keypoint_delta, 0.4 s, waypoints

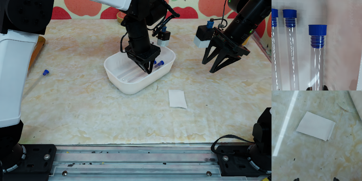R 217 359 433, -44 88 -14, -30 0 95, 38. L 40 426 490, 23 97 2, 65 -14 -75, 12. Camera 483, 0 74 68, 100 0 0

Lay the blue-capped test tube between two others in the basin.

R500500500501500496498500505 L502523502503498520519495501
